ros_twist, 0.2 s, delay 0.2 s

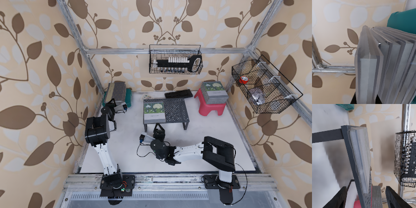R 280 71 158, 99 10 -12, 13 -12 98, 59. L 525 409 145, 100 7 -3, -3 -1 -100, 14. Camera -120 71 887, 63 1 -77, 0 -100 -1

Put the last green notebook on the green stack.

right_twist: {linear: {x: 0.003, y: 0.001, z: -0.002}, angular: {x: -0.03, y: 0.00, z: 0.02}}
right_gripper: {position: 0.059}
left_twist: {linear: {x: 0.001, y: -0.001, z: 0.002}, angular: {x: 0.00, y: -0.01, z: -0.02}}
left_gripper: {position: 0.000}
